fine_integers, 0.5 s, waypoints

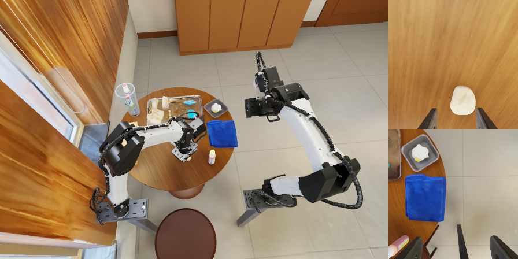R 284 -262 249, 47 0 -88, 0 -100 0, 69. L 210 32 27, 0 0 -100, 67 -74 0, 39. Camera -193 2 900, 53 -2 -85, -7 -100 -3
28392,-26243,24885,-30437,50,-7618,6934,20955,3193,2727,-29304,-11257,0,3924

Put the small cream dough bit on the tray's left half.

28377,-26241,24913,-30436,51,-7628,6946,21348,2802,1712,-29539,-10910,13,3982
